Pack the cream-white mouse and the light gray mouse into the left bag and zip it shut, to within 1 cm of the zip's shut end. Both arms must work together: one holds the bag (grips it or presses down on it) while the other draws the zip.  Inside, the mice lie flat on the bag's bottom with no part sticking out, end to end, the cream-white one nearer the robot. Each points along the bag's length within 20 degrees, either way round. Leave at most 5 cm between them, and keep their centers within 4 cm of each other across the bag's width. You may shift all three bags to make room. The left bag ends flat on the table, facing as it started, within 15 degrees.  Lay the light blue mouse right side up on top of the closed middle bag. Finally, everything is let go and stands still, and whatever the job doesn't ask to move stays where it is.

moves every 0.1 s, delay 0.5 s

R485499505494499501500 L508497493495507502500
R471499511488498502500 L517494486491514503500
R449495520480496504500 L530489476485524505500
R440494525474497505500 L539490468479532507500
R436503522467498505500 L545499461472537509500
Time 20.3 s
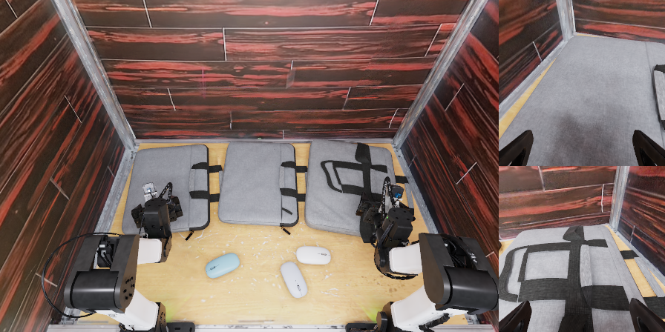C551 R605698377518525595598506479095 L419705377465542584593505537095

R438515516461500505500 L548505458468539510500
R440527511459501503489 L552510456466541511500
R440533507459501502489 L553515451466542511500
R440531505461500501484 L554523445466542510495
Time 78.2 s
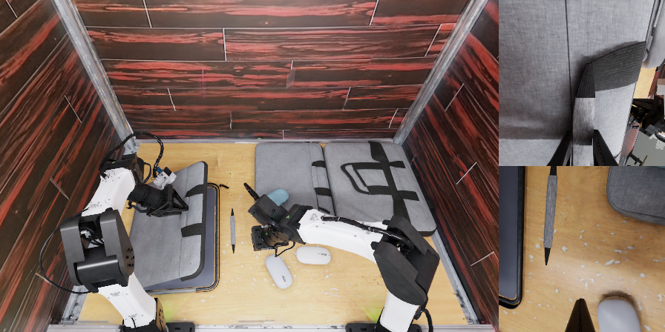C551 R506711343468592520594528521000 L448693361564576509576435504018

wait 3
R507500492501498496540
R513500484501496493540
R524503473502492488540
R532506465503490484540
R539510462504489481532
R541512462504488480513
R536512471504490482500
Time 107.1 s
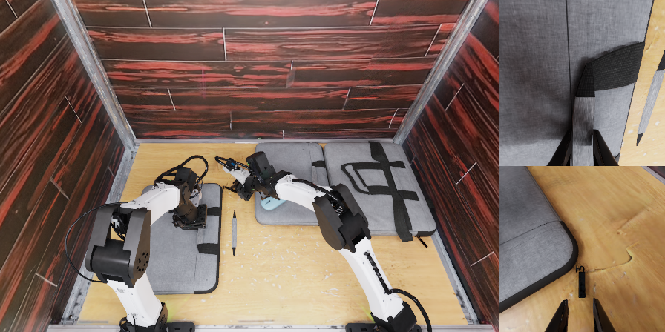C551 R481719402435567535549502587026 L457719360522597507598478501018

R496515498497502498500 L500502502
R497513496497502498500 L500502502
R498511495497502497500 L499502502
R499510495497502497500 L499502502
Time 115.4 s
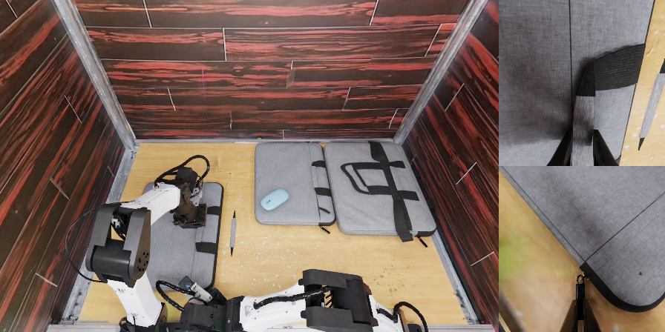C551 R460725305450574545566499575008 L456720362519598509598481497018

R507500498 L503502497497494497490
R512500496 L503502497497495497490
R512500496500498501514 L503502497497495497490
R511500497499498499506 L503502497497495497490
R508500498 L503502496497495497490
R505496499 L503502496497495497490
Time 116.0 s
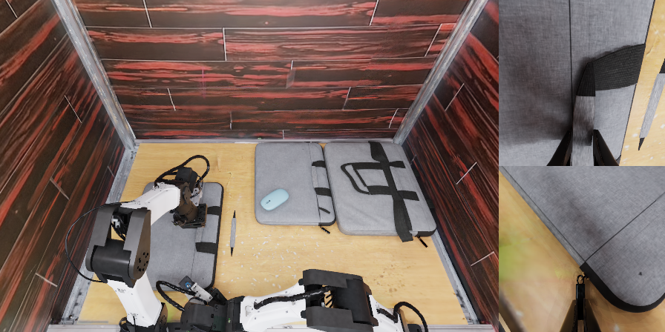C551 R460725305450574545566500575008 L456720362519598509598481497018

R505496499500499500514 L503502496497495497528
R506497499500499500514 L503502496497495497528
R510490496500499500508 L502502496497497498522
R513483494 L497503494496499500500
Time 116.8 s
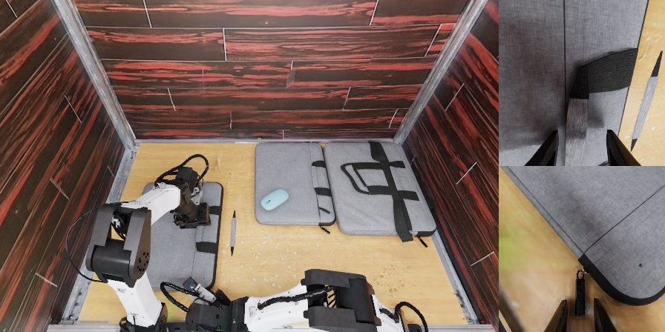C551 R463726304449574543565501576027 L458719363523597510597477503045

R518473501500502502500 L491470492
R529472511499502500500 L493468493
R545463521497503498500 L486462494502501504500
R553455528496502497500 L477457494504501508500
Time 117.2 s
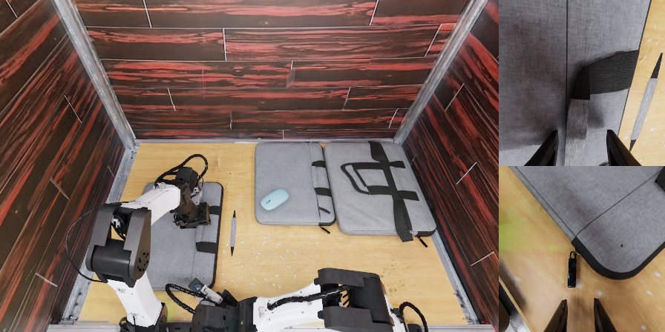C551 R468720301450575542564499577027 L458719363523597510597477504045

R560452533495501496500 L464444496508499514500
R564455531495500494500 L455434497511498519500
R555467522496498493500 L457439495510498519500
R546478515496497492500 L462448492507499517500
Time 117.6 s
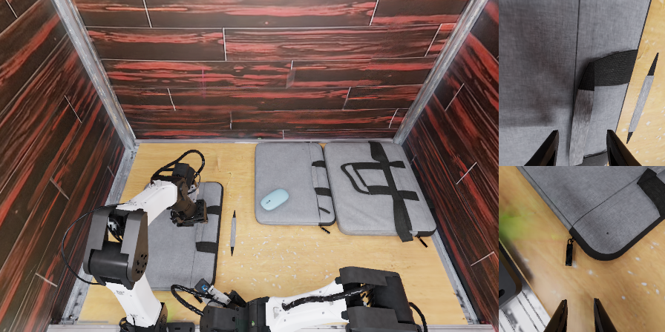C551 R477714302451577541564500577027 L456714362522597509597478506045

R528493505497496493500 L475469489502501512500
R516501501498497494500 L484482488499502508500
R506503499499497497500 L491488488498503505500
L494488490499503504500
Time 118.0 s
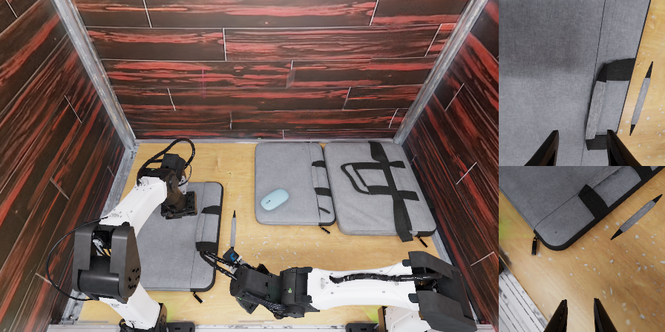C551 R495696313453580539567503574027 L445698364508597522599490509045

R500498502 L495487491499503503500
R499497503 L496488494
R498496503 L498491496
R498496502 L499496497
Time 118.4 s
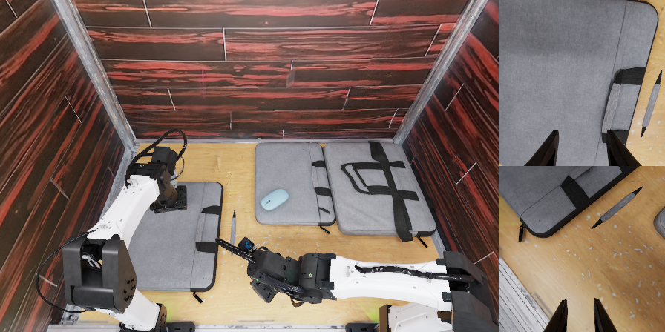C551 R502695314458584535565501576027 L440693364500597524599498510045

R498496501
R498496501
R498497501
R498498501 L501500502
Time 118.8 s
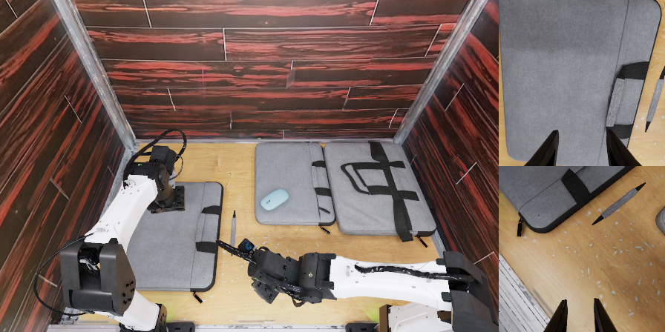C551 R503695314458584534564501577027 L439690362498597524600500508045

R498498501
R498499501
hold
hold
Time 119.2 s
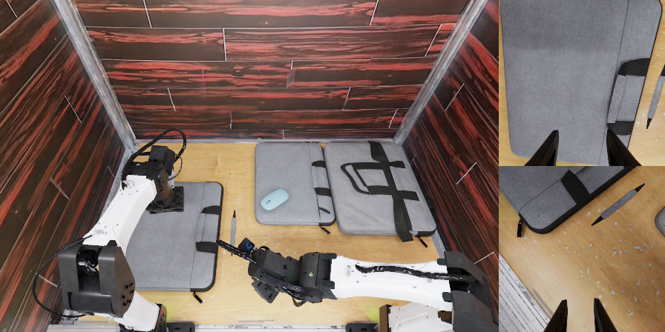C551 R503695314458584534564501577027 L439690361498597523600501507045

hold
hold
hold
hold
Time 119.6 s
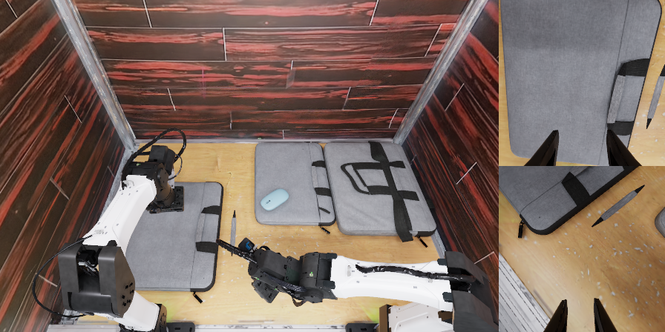C551 R503695314457584534564502577027 L439690361498597523600501507045

hold
hold
hold
hold
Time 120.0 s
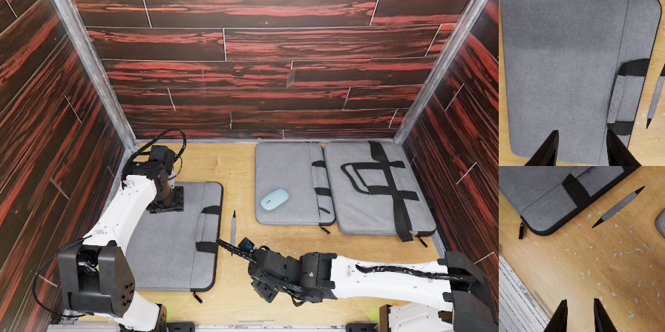C551 R502695314457583534564502577027 L439690361498597523600501507045

hold
hold
hold
hold
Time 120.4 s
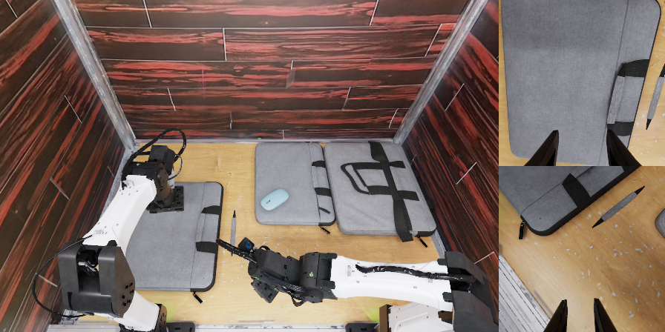C551 R502695314457583534564502577027 L439690362498597524600501508045

hold
hold
hold
hold
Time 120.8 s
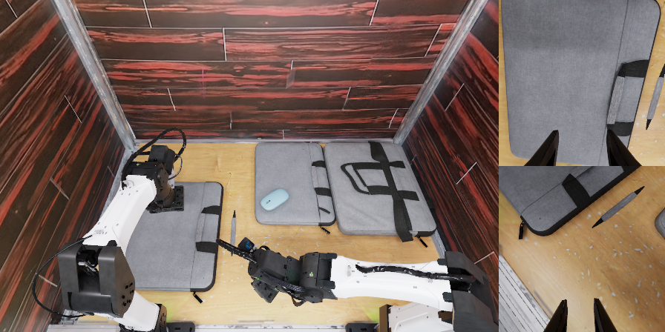C551 R502695315457583535564502576027 L439690362498597524600501508045

done
